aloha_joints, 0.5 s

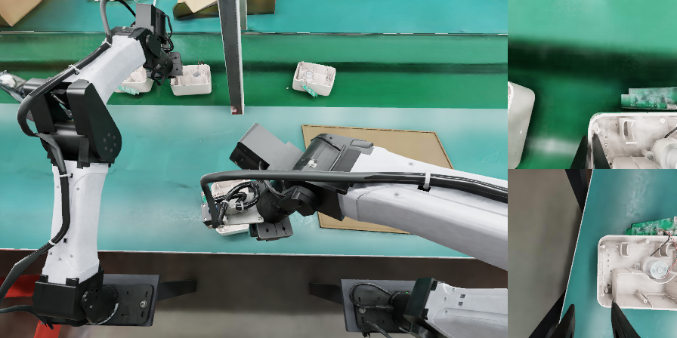R joints 55 94 66 -47 -18 -44, 150 3 99, -13 39 -91, 97 22 -4, 31. L joints -5 155 140 -42 -7 -10, 645 276 31, 57 9 -82, 13 -99 -2, 3. Camera 56 -7 552, 43 2 -90, 2 -100 -1
[-0.092, 2.698, 2.451, -0.733, -0.128, -0.180, 0.03, 0.965, 1.641, 1.158, -0.829, -0.322, -0.770, 0.34]

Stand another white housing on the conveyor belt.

[-0.092, 2.698, 2.451, -0.733, -0.128, -0.180, 0.00, 0.978, 1.654, 1.197, -0.813, -0.311, -0.752, 0.35]
